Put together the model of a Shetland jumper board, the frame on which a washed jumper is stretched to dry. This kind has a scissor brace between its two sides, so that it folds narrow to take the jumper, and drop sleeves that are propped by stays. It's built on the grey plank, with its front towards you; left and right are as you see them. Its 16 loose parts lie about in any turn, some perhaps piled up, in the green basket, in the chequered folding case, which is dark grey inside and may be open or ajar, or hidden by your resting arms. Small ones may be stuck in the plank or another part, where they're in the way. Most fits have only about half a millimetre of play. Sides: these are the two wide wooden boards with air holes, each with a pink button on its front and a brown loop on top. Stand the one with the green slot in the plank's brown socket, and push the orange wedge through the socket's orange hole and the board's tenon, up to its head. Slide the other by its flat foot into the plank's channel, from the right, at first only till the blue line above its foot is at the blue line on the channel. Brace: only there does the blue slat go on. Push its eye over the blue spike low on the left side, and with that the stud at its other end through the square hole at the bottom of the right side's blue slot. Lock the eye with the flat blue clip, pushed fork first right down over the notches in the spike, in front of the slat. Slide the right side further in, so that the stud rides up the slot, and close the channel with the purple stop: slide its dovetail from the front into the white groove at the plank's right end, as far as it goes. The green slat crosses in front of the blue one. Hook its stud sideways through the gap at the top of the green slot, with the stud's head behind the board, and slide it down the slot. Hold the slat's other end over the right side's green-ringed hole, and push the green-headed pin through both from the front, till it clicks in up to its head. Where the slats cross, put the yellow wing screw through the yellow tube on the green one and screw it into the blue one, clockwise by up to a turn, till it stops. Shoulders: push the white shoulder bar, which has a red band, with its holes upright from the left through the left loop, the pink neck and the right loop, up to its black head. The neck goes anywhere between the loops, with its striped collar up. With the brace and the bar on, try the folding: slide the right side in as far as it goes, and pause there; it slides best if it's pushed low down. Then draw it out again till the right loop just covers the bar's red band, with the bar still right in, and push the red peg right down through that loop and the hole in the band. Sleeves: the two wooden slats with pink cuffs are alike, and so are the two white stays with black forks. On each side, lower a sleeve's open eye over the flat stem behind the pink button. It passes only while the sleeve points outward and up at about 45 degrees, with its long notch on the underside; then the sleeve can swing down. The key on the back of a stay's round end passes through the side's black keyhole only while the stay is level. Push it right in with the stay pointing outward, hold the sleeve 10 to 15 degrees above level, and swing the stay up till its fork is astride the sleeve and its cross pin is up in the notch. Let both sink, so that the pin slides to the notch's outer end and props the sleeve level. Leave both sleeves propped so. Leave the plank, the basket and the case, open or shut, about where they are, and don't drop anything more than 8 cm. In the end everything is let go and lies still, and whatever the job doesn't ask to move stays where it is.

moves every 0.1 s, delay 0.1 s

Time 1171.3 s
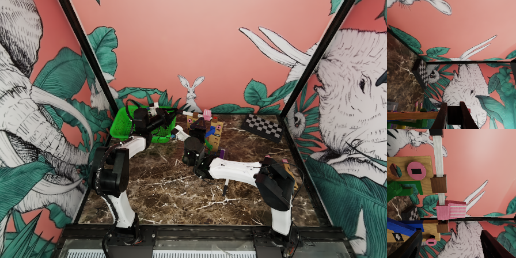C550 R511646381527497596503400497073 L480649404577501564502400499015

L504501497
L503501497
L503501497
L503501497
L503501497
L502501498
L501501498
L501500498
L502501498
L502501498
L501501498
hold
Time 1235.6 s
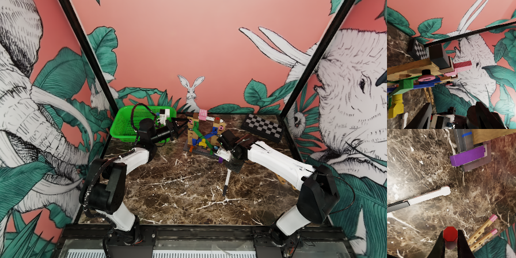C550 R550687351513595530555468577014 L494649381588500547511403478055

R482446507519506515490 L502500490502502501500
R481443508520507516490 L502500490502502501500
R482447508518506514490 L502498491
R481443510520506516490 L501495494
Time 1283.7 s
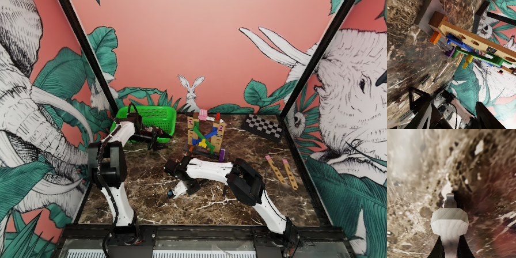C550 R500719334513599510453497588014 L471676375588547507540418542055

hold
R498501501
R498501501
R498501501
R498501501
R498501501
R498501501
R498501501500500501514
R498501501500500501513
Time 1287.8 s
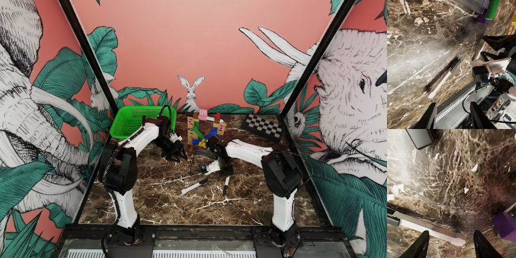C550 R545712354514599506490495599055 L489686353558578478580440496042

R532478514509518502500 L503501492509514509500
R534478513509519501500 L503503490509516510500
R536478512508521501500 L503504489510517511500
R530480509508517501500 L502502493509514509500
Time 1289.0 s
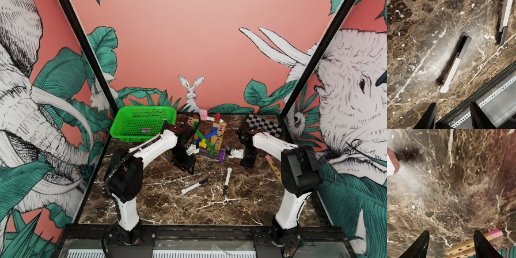C550 R576708362519598503545488588055 L495691339525594477578466447042

R537474515505527499500 L495512488512521514500
R536479514502527499500 L495512490512521513500
R535485512499527500500 L496512493513521513500
R533488512496528500500 L496513496512519512500
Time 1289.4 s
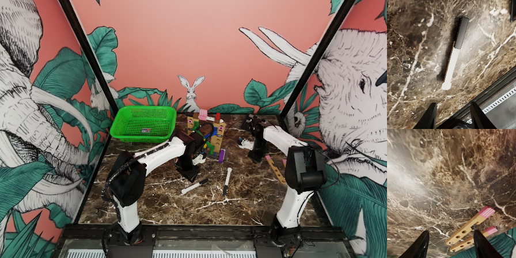C550 R588703368520598502567485573055 L495694332508598481568481429042

R532488513496528501500 L497514498512518510500
R529490514495527501500 L497516501511515509500
R527492512494527502500 L497517502510513507500
R523496510492525503500 L498518505509510505500
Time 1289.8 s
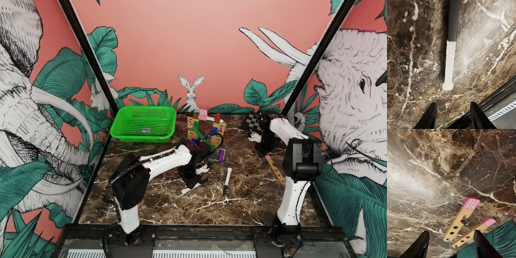C550 R599703374519598492584488553055 L494699327495599489555493417042

R519499506492522503500 L498519507508507503500
R511497500494516503500 L500514509506505502500
R507497497494513502500 L501508509505503501500
R505495498496511502500 L503503509504502500500
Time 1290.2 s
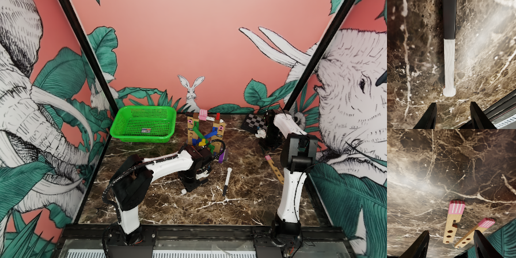C550 R606706379514597483593493536055 L493704327491599493550498414042

R506496502497510501500 L502503507503502500500
R506497499497509501500 L501503506503502501500
R505496499498507501500 L501503506502502501500
R503496499498506501500 L500503504
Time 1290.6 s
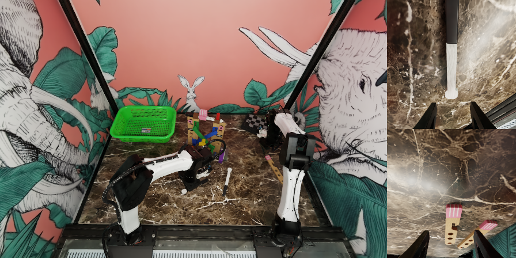C550 R608709380511597478596496528055 L493704328491600495549500413042

R503496500499505500500 L500503503
R503497501499504500500 L500503502
R503497499499504500500 L500503501
R503494500500504500500 L500502500
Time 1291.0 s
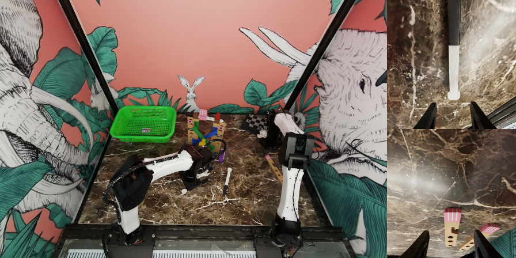C550 R608711380510597476596497527055 L493704329491600497548501412042

R502491499500503500500
R502490499
R501489499
R501490498
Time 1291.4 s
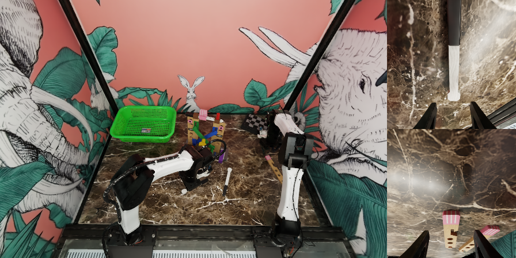C550 R608711381510597476597497526055 L493705328491599496548501412042

R501491498
R501493499
R500494499
R500495501
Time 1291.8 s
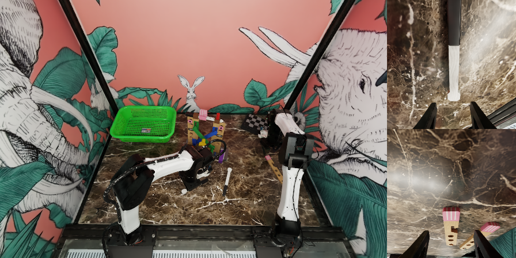C550 R609710380509596475597497524055 L493705328491599496548501412042

R500496501
R500496501
R500496501
R500496501
R500496501
R500496501
R500497501
R500497501
R500497501
hold
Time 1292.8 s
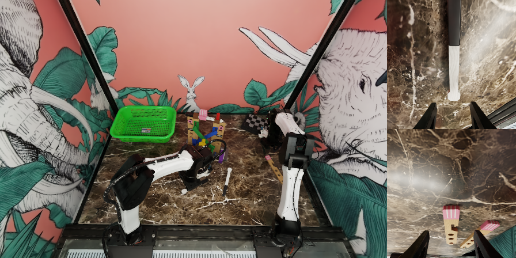C550 R609709380509596475597497524055 L493705329491599496548501412042

hold
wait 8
L500509500
L500515500
L500520500
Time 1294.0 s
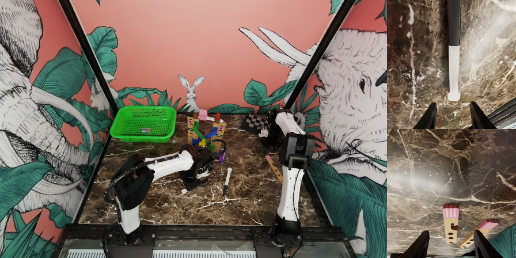C550 R609709380509597476597497524055 L493705329491599496548501412042

L499521499
L498519499
L499516500
L499515500
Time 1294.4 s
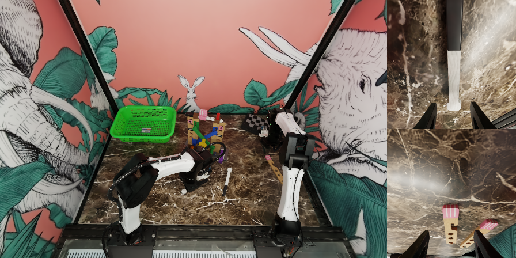C550 R609709380509597476597497524055 L493710328490599496548501412042

L499513499
L498513499
L498513499
L498512499
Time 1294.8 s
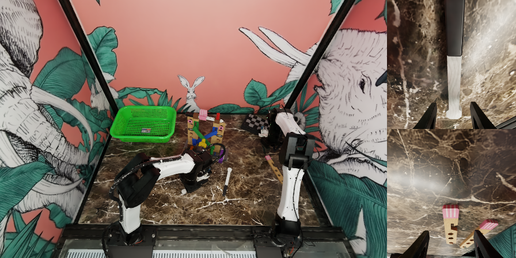C550 R609709380509597476597497524056 L493712329491599496548501412042

L498510498
L498507498
L498506498
L497505498
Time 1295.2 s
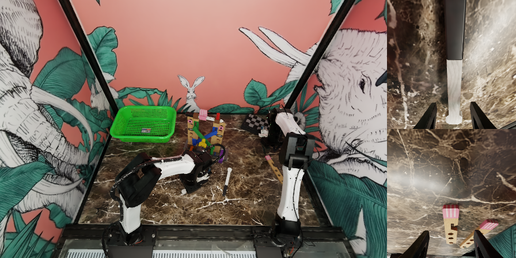C550 R609709380509597476597497524056 L493714329491599496548501412042

L497505498
L498504498
L499502500
hold
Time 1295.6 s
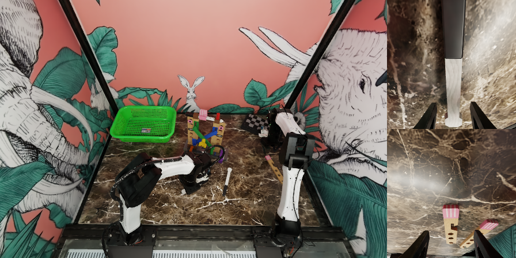C550 R609709380509597476597497524056 L493715328490599496548501412042

hold
hold
hold
L500500500500499501460
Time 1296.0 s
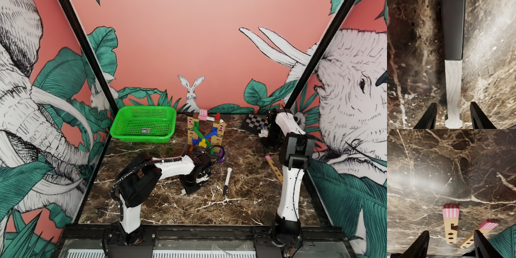C550 R609709380509597476597497524056 L493715328491599496548501412042

L499500500500499501460
L500500500500500501480
L500500500500500501487
L500500500500500501487
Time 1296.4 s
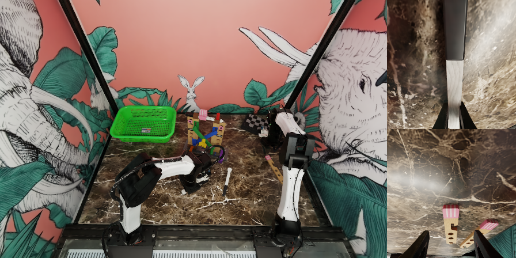C550 R609709380509597476597497524056 L493715328491599496548501412013

L500500500500500501487
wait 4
R501509498
R501516497500500501500
R501519497
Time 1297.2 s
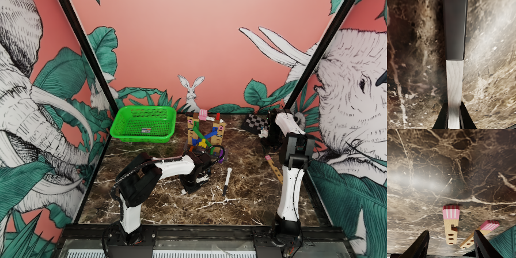C550 R609712379509596474597497524056 L493715328490599496548501412013

R502514501
R503510504504500501500
R503508503504500501500
R503506503504500501500
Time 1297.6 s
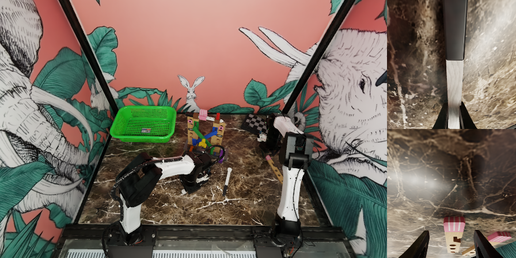C550 R608717377508596473597498524056 L493715328490599496548501412013

R503503504504500500500
R503501505504500500500
R503501504504500500500
R503501503503500500500
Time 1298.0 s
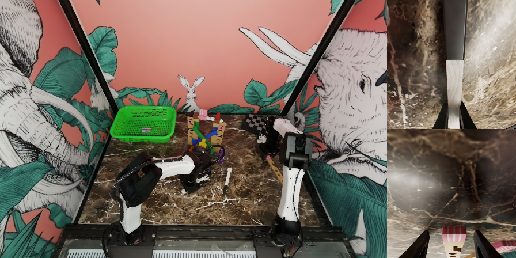C550 R609720377508596474597498523056 L493715328490599496548501412013

R503500503
R503500503
R503500503
R503500503
R503500503
R503500503
R503500503
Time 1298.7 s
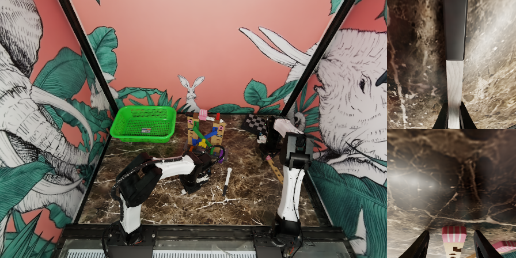C550 R609720377508596475597498523056 L493715328490599496548501412013

R502500503
R502500502
R501500502
hold
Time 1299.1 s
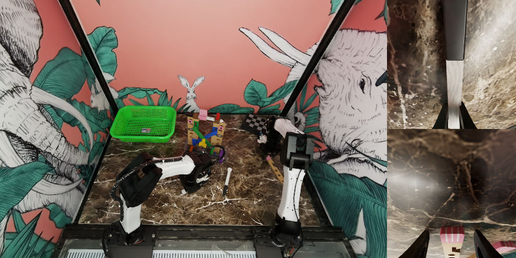C550 R609720377508597475597498523056 L493715328490599496548501412013

hold
R500500501501500500460
R500500501501500500460
R500500500500500500463
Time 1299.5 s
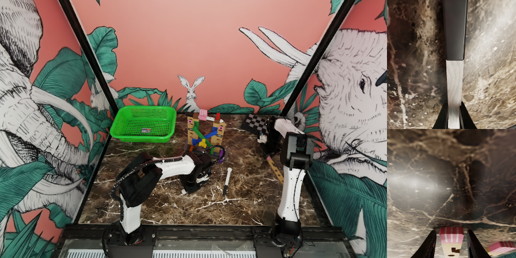C550 R609720378508597477597498523032 L493715328490599496548501412013

R500500499499499500475
R499500499499500500475
R499500499499500500475
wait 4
R499490497 L500492500
R498479496 L500483500502501500490
R496466491501501499490 L501481501504502500490
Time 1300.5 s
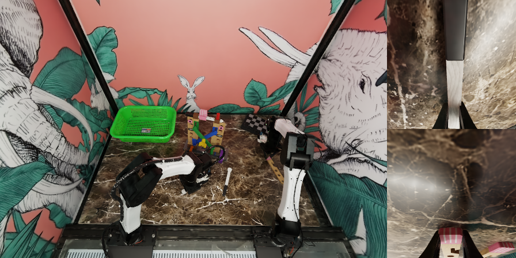C550 R609719378508597477597498523026 L493715328489599496548502412013

R493453487503501499490 L504479502506502499490
R492450485504501499490 L506479503507503497490
R491447483506503498490 L508476505509503496490
R489451482507504497490 L510474507510504495490
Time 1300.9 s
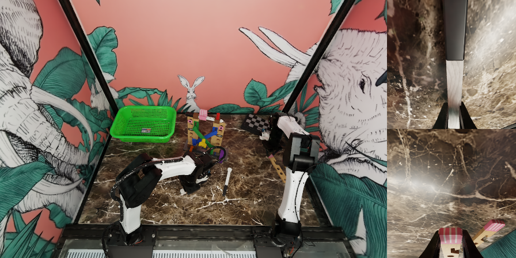C550 R609707376509598483597495522026 L491713328485599501546508412013

R487453480507505497490 L510473508512505495490
R488463485505504497490 L509477506510504495490
R488462487508505496490 L510474508512505494490
R487462487510506496490 L510473509515506494490
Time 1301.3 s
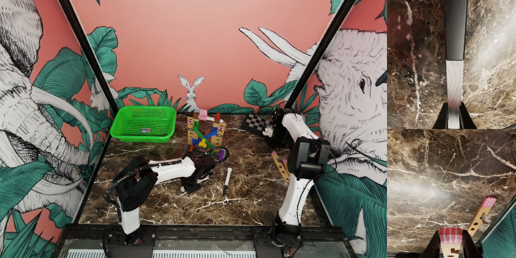C550 R606695373511599491598491517026 L492709330484598509542515411013

R487460487512507496490 L511472510517507494490
R485453491517508496490 L511470511520508493490
R485452494520510496490 L511469513522509493490
R488464495517509497490 L510473513519508494490
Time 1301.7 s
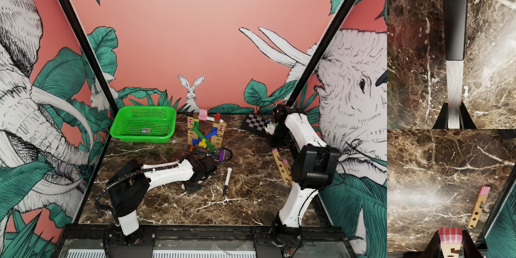C550 R603684370513599501599487511026 L493704331486596523538527411013

R488463498519510498490 L511470515522509493490
R487462499521511498490 L511468516524510493490
R485456500524511499490 L511464516528510493490
R483449502527512500490 L512459518530510492490
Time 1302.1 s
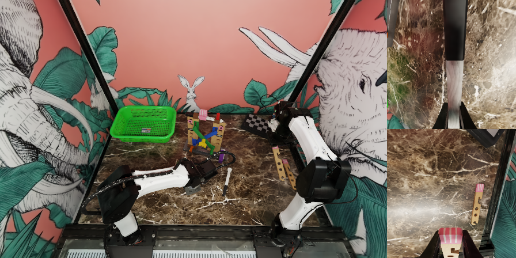C550 R599673368516597517599484500026 L493699333489591541530542415013

R484447504527512502490 L511459519530509491490
R485450505525512503490 L509460519529508491490
R488462506520510503490 L509464517524507492490
R488460508520509504490 L509464516524506492490
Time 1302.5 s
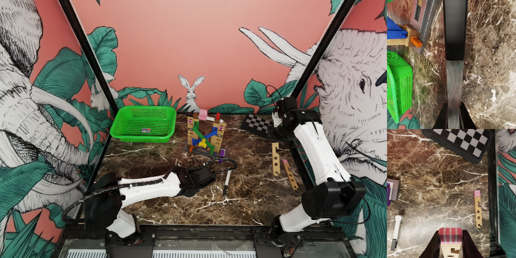C550 R593658367517591537598487488026 L493693336496578562524561425013

R487453509522508504490 L509463515524505492490
R487450509523507504490 L507465512523505492490
R486445509524507505490 L506462512524504492490
R486443509525508506490 L505461513525503491490
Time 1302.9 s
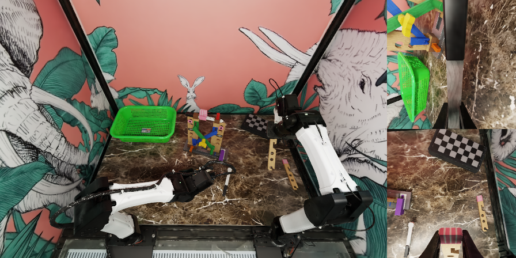C550 R589649368517586549598492480026 L493688339500566575521574436013

R486446509523508506490 L505461512524502491490
R484446509524508508490 L505460512524501491490
R483444509525508509490 L505457513525501491490
R485447509523507508490 L504459512524500491490
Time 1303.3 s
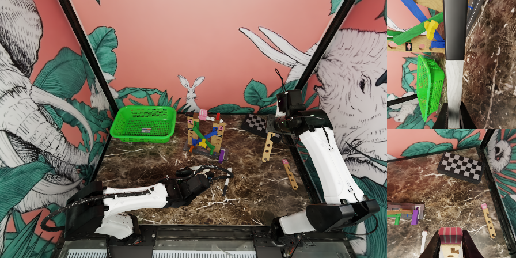C550 R584636370515576563597502474026 L492683342503548587520585452013

R482444509525507510490 L509456519525499491490
R481443510526508511490 L516453525527499491490
R484452508523507510490 L517457524524499491490
R486456507522508511490 L524465526519501492490
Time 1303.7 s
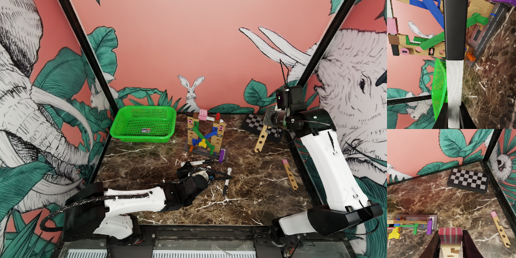C550 R578627372513567573595512472026 L494677346504532595520592467013

R488460507522508511490 L529469530516502493490
R485460506523508512490 L536470534514504493490
R488465506520506511490 L533467528513505491490
R488470505519507511490 L536465528513507489490
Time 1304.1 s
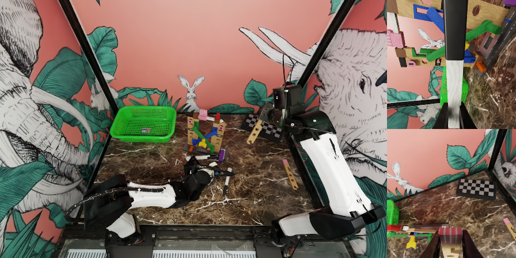C550 R573620373511557582593524471026 L500678354502523597515596476013

R488473506519507512490 L538467530513508489490
R484475505519507514490 L542473535512509491490
R489475504517506512490 L534473526511508492490
R489475503518507514490 L533473526512508492490
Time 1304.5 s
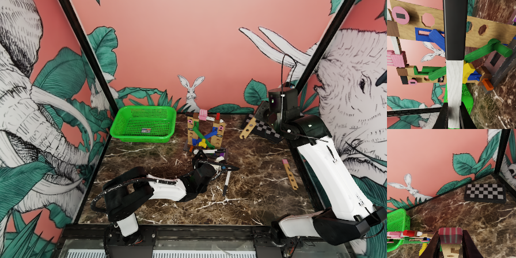C550 R568617374510549587589534470026 L509678363506518598514597481013

R488477502519507515490 L534472529514509492490
R488479501518506514490 L532474529514508492490
R488480501519506515490 L527473527516507492490
R489480502519507517490 L524468523518506492490
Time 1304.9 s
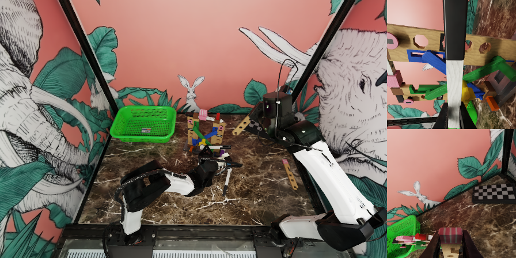C550 R564617374510541590585544471026 L516681371509513599511598486013

R490483500518506517490 L518461517519505491490
R491482500517506516490 L511458511518503490490
R494483500516506515490 L506458505515503490490
R495484500515505514490 L506460503512503490490
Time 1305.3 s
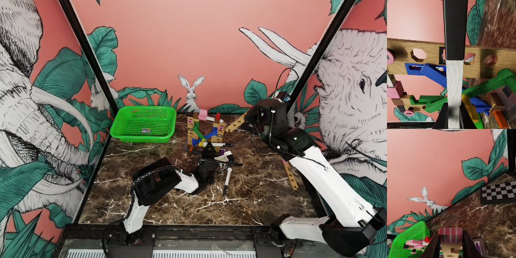C550 R560618374510533594578556472026 L519680376510504599510599495013

R496487500514504513490 L505466503510503491490
R497488500514504513490 L505469503509503491490
R497491500513504513490 L505471503508503491490
R497491501513503512490 L505472503508503492490
